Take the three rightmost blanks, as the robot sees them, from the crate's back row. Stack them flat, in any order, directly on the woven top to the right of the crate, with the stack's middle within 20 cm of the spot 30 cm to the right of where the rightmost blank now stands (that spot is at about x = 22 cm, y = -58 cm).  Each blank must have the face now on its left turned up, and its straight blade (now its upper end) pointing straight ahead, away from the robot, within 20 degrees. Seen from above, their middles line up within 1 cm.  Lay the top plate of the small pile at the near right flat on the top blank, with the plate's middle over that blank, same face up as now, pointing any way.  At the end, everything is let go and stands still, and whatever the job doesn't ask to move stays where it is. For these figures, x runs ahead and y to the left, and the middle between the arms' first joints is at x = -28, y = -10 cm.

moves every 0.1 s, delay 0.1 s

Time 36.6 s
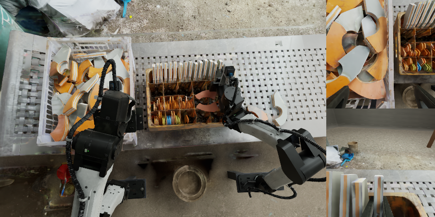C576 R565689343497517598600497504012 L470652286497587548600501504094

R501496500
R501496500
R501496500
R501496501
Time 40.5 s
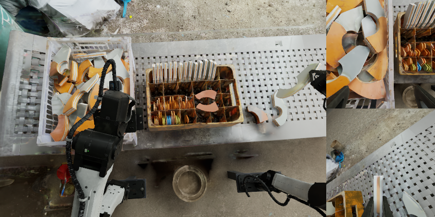C576 R651667325495563577581547466012 L470652286497587548600501504094

R548560467477492530490
R545564467478493531490
R541565468478493531490
R530561470481494531490
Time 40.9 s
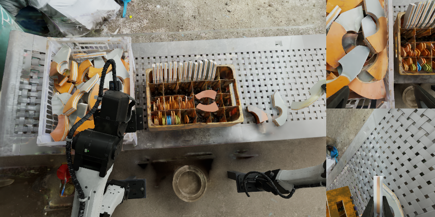C576 R678690318481577561567556451012 L470652286497587548600501504094

R522557472482494530490
R504548475485495528490
R493539479487496526490
R478529482490496523490
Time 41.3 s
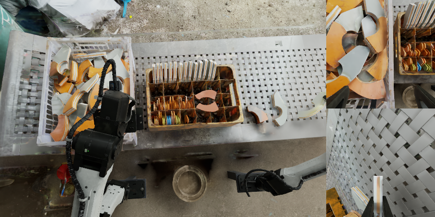C576 R694712314469581550557558442012 L470652286497587548600501504094

R473523486492497520490
R471516488494497518490
R473513489495498517490
R472511491495498516516
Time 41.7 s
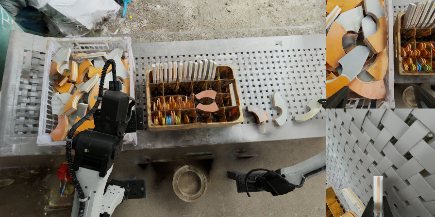C576 R694718313465581547555559440012 L470652286497587548600501504094

R472510492495498515516
R475508488495498515534
R478504485495498514522
R482501480495498514531
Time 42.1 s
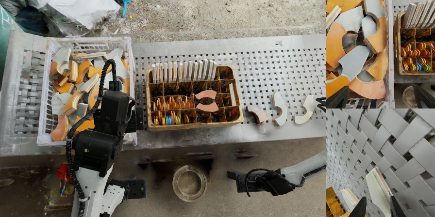C576 R693719313464580547554559440047 L470652286497587548600501504094

R485500477496497514520
R484490477495497513521
R481478480494497512511
R474474484491495506512
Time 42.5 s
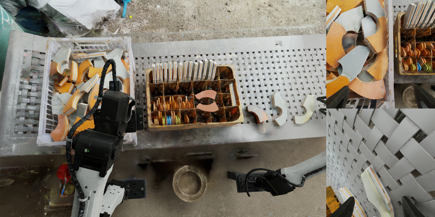C576 R696718310464580547554559440076 L470652286497587548600501504094

R469474485487493501507
R462481484478489487511
R457480484472485475508
R460481484470484468508
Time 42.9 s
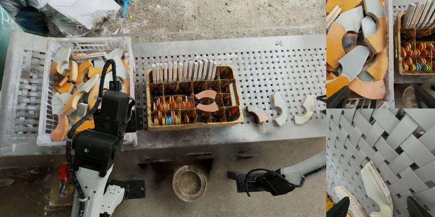C576 R691717309472590532566543438089 L470652286497587548600501504094

R472485485472486465500
R487502481477492475500
R496516476482497484500
R501525475487501492500
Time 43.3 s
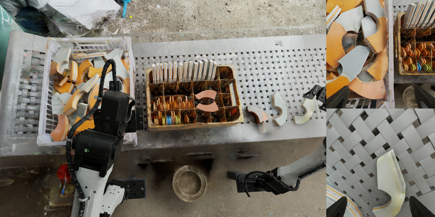C576 R683717311498599513583509445093 L470652286497587548600501504094

R498528477489501497500
R495520483492500500500
R494514485494500501500
R491511484493500503500
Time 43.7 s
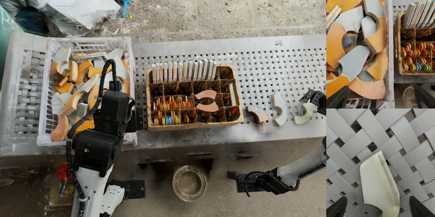C576 R686724310506599511582502443093 L470652286497587548600501504094

R488508482492500505500
R487505482492500506500
R486504481491500506500
R485505481491500506500
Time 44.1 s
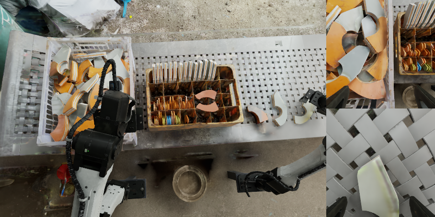C576 R686725310507599512582501443093 L470652286497587548600501504094

R485505480491500506500
R486505480491500507500
R487504482492500506500
R488503485493500506500
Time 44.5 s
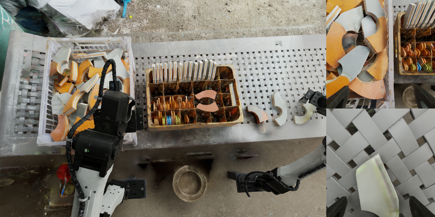C576 R686725309506599510582501443093 L470652286497587548600501504094

R489502487494500505500
R492502490495500504500
R495501494497500502500
R498501497
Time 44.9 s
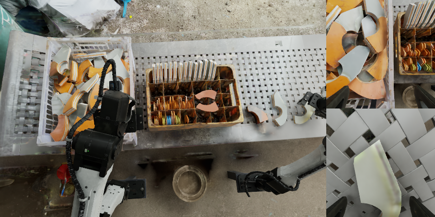C576 R683725306502600505582501443093 L470652286497587548600501504094

hold
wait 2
R503501504500499500500
R506501507
R509501509500497500500
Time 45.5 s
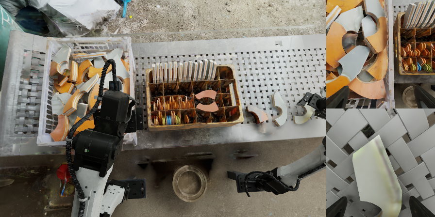C576 R683726305501600504582501443093 L470652286497587548600501504094

R512499512501497499500
R509497509501497499500
R506497506501497499500
R504497503501497500500
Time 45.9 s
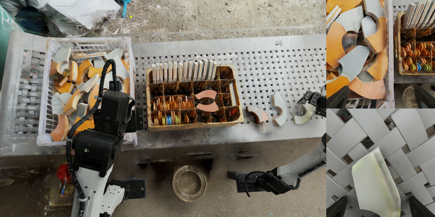C576 R685726308501600504582501443093 L470652286497587548600501504094

R504498504501497499500
R504498504501497499500
R505498504502497499500
R504498504
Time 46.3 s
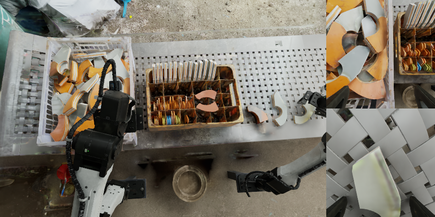C576 R685726308501600504583501445093 L470652286497587548600501504094

R503499503
R502499503
R501500502
hold
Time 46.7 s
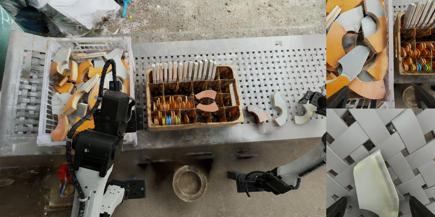C576 R686726308502600504584501446093 L470652286497587548600501504094

hold
R500500501501501500460
R500500501501501500460
R500500501501501500460
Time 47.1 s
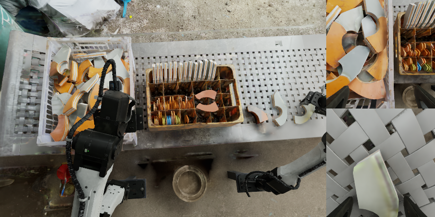C576 R686726308502600504584501446056 L470652286497587548600501504094

R500500501500501500480
R500500501500501500480
R500500501500501500481
R499481501500500500490
R498462501500499500490
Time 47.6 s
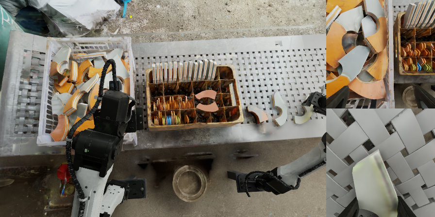C576 R686726308502600504584501446055 L470652286497587548600501504094

R494443501500498500490
R490433498499497501490
R476448494498492502490
R465464492497488502490
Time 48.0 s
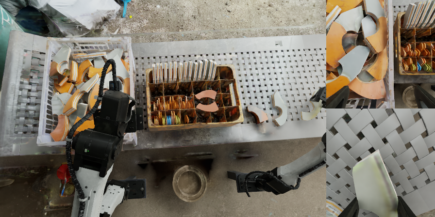C576 R688711311504600507584500446055 L470652286497587548600501504094

R439480493497476502490
R421483497498466501490
R413482503501459500490
R417481510505457498490
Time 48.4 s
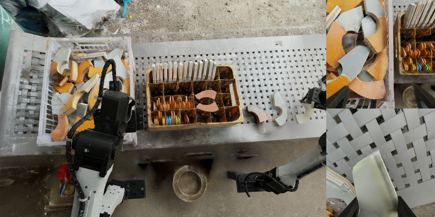C576 R667711308498600499596502471055 L470652286497587548600501504094

R439485510507466498490
R457490506506475499490
R478502505506485500490
R490511502505491500490
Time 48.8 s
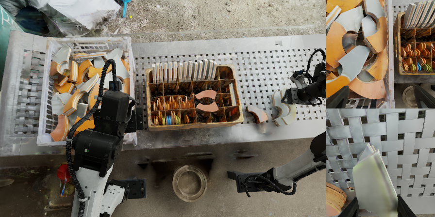C576 R651713311498600500600502500055 L470652286497587548600501504094

R493514502505494500490
R494513503506496500490
R495507504506497500490
R495504504505497500490
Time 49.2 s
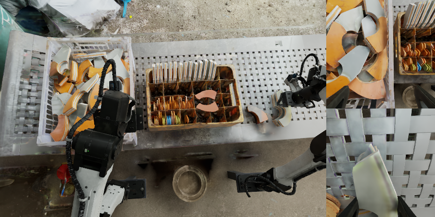C576 R650720310499600501600501502055 L470652286497587548600501504094

R495498504504497500490
R495497502503497500490
R494496500502497501490
R494496499502497501490
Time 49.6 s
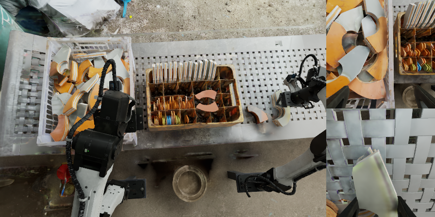C576 R651720311499600503600501503055 L470652286497587548600501504094

R493496499502497501490
R493496499502498501490
R493496498
R494496498
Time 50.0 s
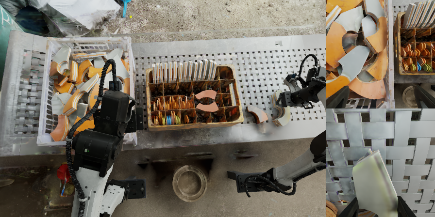C576 R650720311499600504600500503055 L470652286497587548600501504094

R495496499
R496496500
R498496501
R499496501
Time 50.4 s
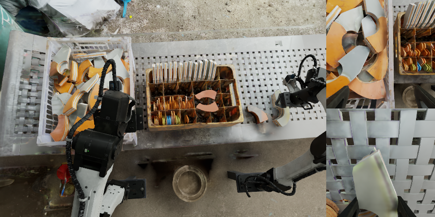C576 R649720311499600504600501505055 L470652286497587548600501504094

R500497501
R500497501
R501497500
R501497500
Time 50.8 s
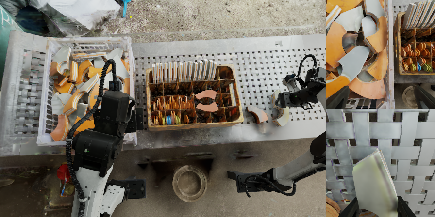C576 R649720311498600505600502505055 L470652286497587548600501504094

R502498500
hold
hold
hold
R501500500499500500516
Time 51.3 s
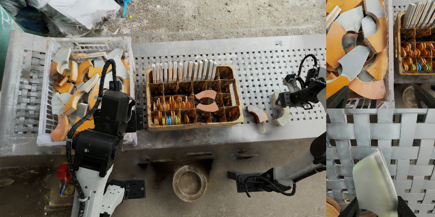C576 R649719311498600505600502505055 L470652286497587548600501504094

R501500499499500500516
R501500500499500500513
hold
R502499501
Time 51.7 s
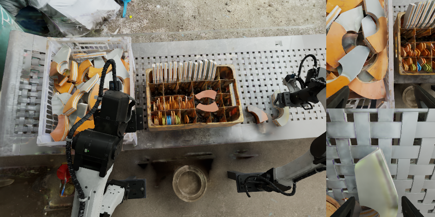C576 R649719311498600505600502505069 L470652286497587548600501504094

hold
R500486499
R499471498499499500500
R498461498500497499500
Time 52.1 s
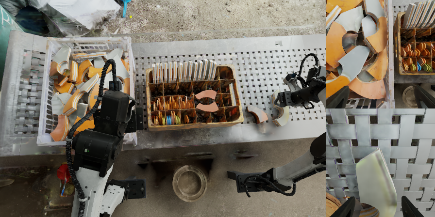C576 R649716312498600505600502505069 L470652286497587548600501504094

R496458496499496499500
R483470489498486499500
R470483484496476499500
R451494476494461499494
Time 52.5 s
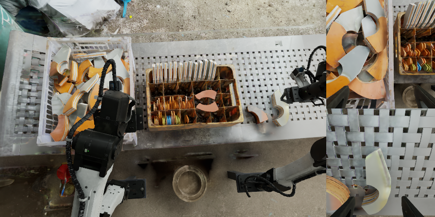C576 R646704312499600508599500513069 L470652286497587548600501504094

R439500471492450498494
R436503468492446497493
R440503470493447496500
R458506476494460497500
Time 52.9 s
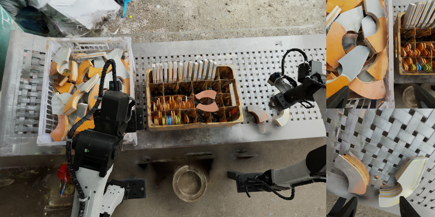C576 R625702306497600502580501559061 L470652286497587548600501504094

R475509481495472497500
R490520486496485497500
R498528488496492497500
R501523494499495497500
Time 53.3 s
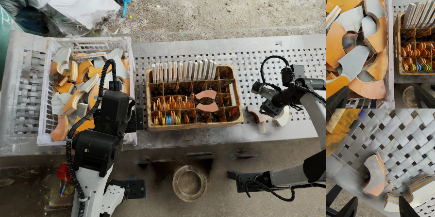C576 R617705300497600497566504575061 L470652286497587548600501504094

R501514501501496497500
R502509503502497497500
R502507502501497498500
R502507500501497498500
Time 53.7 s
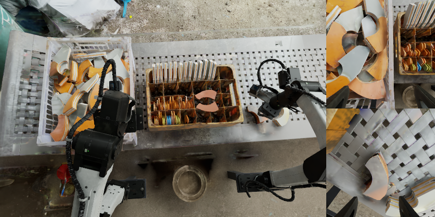C576 R617707301497600498566503575061 L470652286497587548600501504094

R501507499500497498500
R501506499
R501503500
R501502500
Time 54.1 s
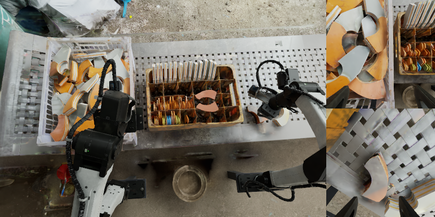C576 R618708301499600498564502577061 L470652286497587548600501504094

hold
hold
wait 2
R498506502502501503494
R496513504504502505494
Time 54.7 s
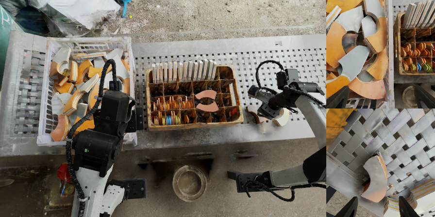C576 R618709301499600498563502577059 L470652286497587548600501504094

R496518505505502506493
R495517507506502507495
R495513509506502507500
R496511509505502506500
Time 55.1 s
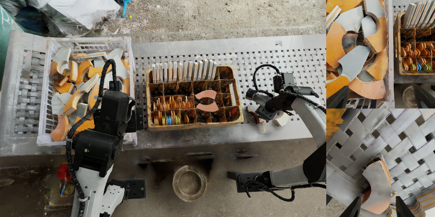C576 R617716300498600499564502577052 L470652286497587548600501504094

R497506509504501505500
R497503507503501505500
R497502505502501505500
R497502503501501505500
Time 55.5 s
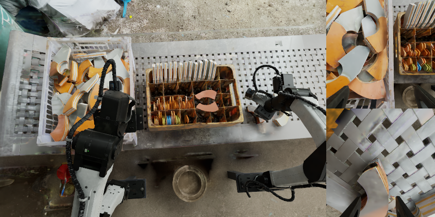C576 R617717301497600503563500577052 L470652286497587548600501504094

R497502501501501504500
R497501501500501504500
R497501501500501504500
R498500501
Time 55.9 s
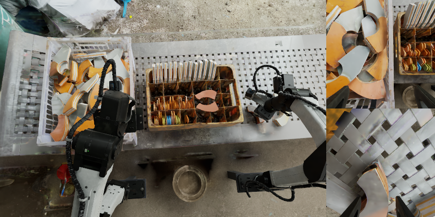C576 R617717301495600503564501577052 L470652286497587548600501504094

hold
hold
hold
hold
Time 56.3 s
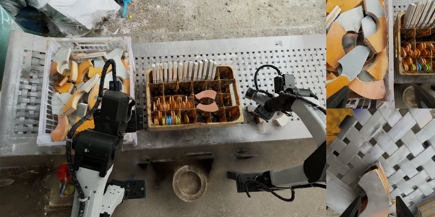C576 R616717302493600503564502577052 L470652286497587548600501504094

hold
R500500501500500499495
R500500501500500499495
R500500501500500499492
R500500501500500499492
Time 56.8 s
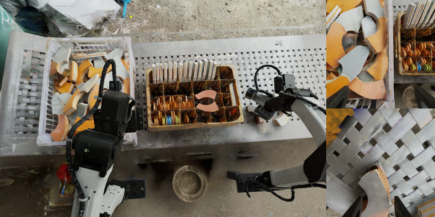C576 R616717302493600503564502577045 L470652286497587548600501504094

R501500501500500499492
R501500501500500499492
R501500501500501499492
R501500501500500499492
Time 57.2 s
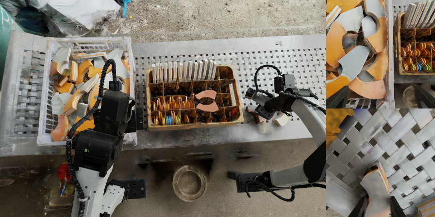C576 R616717302493600503564502577035 L470652286497587548600501504094

R502500501500501499495
R502500501500501499495
R503487501500501499506
R504473502500502499500
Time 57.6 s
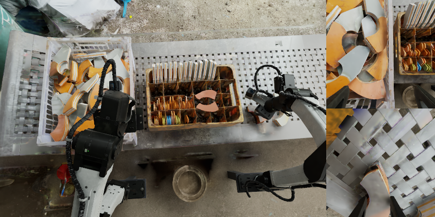C576 R616717302493600504564502577035 L470652286497587548600501504094

R506461501499503500500
R507456496498504500500
R514468493496509500500
R521480492495513500500
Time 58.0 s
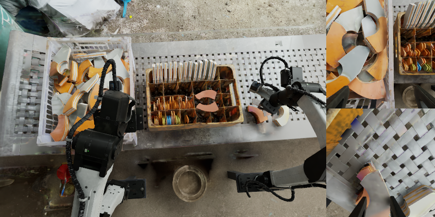C576 R618706307493599508566499575035 L470652286497587548600501504094

R540491499495524500500
R556498508495533501500
R566504515496540501500
R567508517496542501500
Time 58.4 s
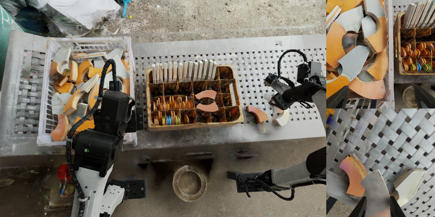C576 R634703311495599509585500553035 L470652286497587548600501504094

R548509511496534501500
R532509506496525501500
R514518498496515501500
R505526497496509501500
